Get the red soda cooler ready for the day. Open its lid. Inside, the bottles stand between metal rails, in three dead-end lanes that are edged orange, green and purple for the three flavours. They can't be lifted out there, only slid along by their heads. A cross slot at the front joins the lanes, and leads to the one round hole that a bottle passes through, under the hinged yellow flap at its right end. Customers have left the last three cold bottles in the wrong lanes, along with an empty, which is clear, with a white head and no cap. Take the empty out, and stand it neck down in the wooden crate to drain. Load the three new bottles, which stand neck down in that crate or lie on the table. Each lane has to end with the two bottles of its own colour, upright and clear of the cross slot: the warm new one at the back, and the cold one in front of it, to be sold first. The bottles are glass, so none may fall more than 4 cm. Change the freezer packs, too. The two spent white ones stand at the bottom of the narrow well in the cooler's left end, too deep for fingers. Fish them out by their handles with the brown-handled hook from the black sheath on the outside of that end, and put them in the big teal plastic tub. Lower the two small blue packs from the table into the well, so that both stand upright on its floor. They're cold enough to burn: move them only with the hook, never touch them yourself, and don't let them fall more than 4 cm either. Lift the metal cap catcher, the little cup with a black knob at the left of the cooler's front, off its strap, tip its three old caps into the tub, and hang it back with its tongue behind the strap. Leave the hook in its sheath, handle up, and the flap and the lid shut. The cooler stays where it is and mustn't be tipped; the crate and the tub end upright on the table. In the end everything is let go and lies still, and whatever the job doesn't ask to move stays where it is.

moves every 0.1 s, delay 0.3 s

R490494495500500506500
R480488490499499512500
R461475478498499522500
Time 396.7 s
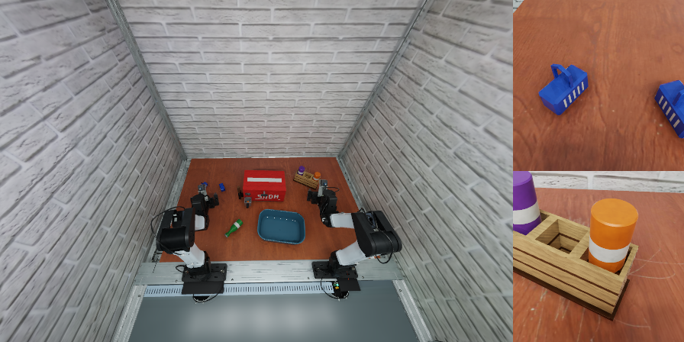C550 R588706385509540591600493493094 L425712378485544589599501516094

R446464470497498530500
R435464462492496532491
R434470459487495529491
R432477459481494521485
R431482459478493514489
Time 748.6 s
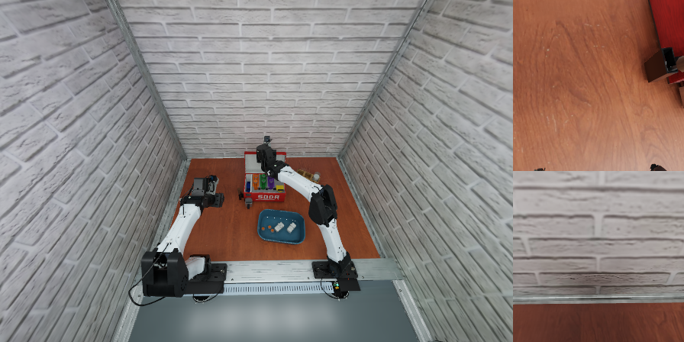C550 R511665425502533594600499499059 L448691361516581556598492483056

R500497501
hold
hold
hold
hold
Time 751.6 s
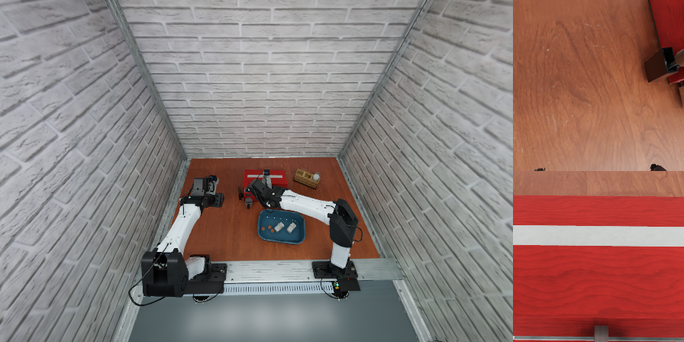C550 R510687374501565576600500498036 L448691361516581556598492483056

R500526494495499500500
R500520495497499500500
R501514496
R501510497
R501508497
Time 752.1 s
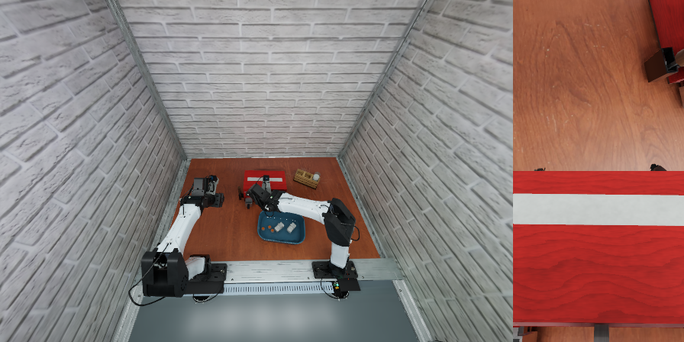C550 R510696371501570572600500498036 L448691361516581556598492483056

R501507497
R501507497
R501506497
R501503498
R501502498
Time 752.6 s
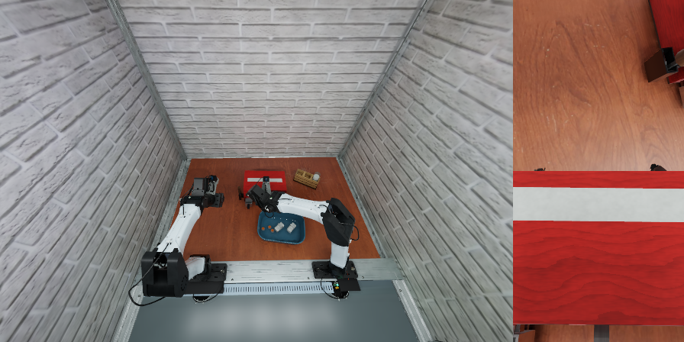C550 R510698371501570571600500498036 L448691361516581556598492483056

R501501498
R501501498
R501501498
R501500498
R501500498
R501500498
R501501498
R501500498
R501500498
R501500498499500500530
R501500498499500500530
R501499499500500500519
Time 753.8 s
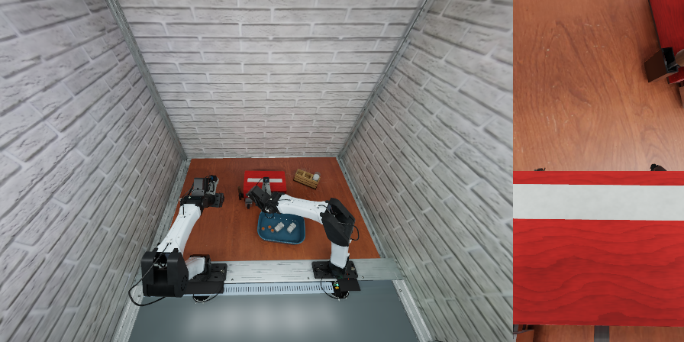C550 R510699371501570571600500499036 L448691361516581556598492483056

R500497501
R500496502
R500495502
R499487493
R499478484
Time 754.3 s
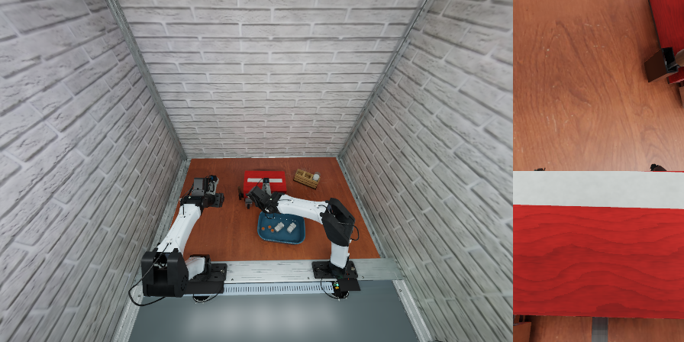C550 R510701369500572569600499500065 L448691361516581556598492483056

R499466473
R500458467
R502460472502503501500
R504465480502504501500
R506478491502505500500
R507487498501505500500
R505491501502504500500
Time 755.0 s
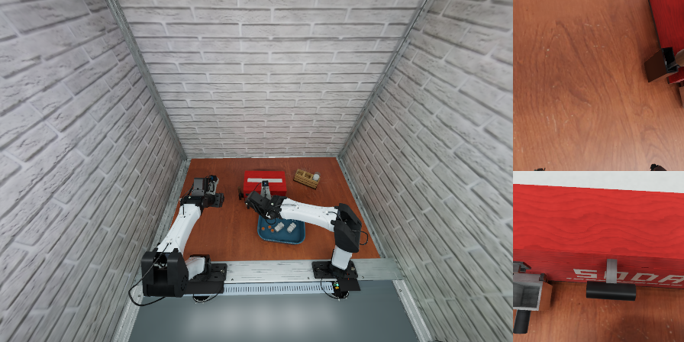C550 R508691358498572569600500503065 L448691361516581556598492483056

R502491503502503501500
R500490504503503502500
R499489504503503502500
R499490504503502502500
R500494503
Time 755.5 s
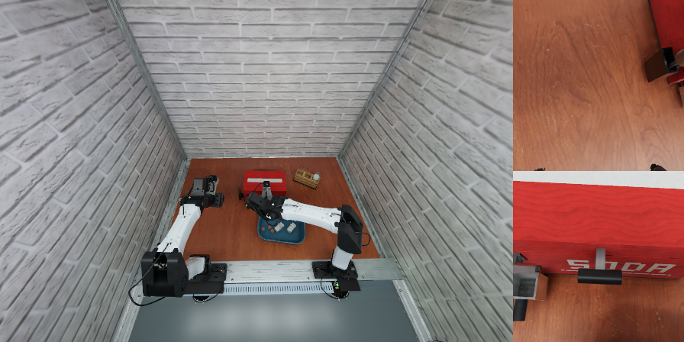C550 R510689356500573569600498501065 L448691361516581556598492483056

hold
hold
hold
hold
hold
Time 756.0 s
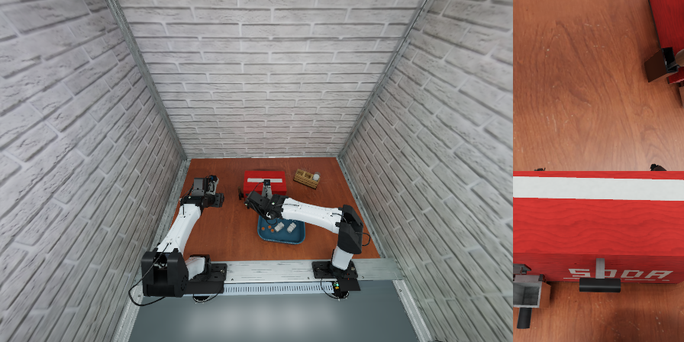C550 R510686357501571570600500499065 L448691361516581556598492483056

hold
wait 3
R500502499
R500502499
R501502499
R501502499
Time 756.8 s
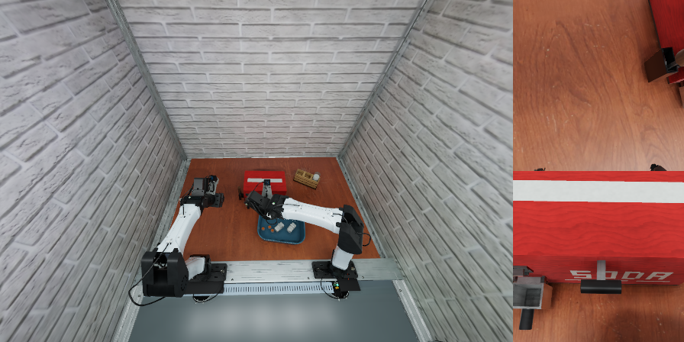C550 R510686357500571571600501499065 L448691361516581556598492483056

done
